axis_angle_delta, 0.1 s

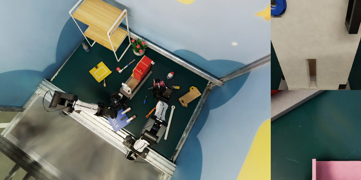R 472 -195 20, 45 53 -72, 76 -65 -1, 26. L 273 -24 84, 97 -8 -24, -9 -100 -1, 91. Camera 183 -180 1007, 18 11 -98, 53 -84 1

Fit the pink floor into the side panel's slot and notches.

right position: 0.2 0.6 0.1; rotation: 0.48 -0.81 0.32 0.9; gripper: 2.5
left position: 0.0 0.0 0.0; rotation: 0.29 -0.44 0.85 0.1; gripper: 9.2
